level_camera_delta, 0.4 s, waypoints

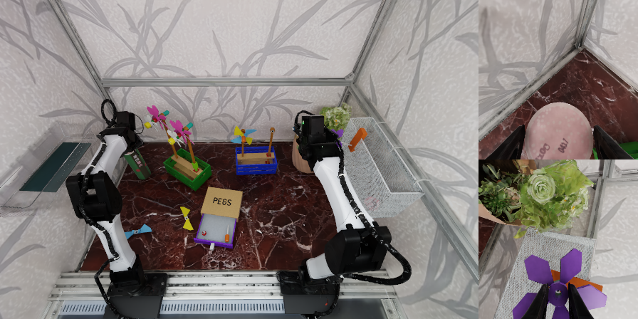R 329 523 533, 67 40 62, 31 -92 26, 21. L -507 664 636, -50 73 46, 68 0 73, 67. Camera 878, 0 76 65, 100 0 0

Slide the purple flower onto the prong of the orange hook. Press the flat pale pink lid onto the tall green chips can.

R508504500500500500479 L515485485494501499513
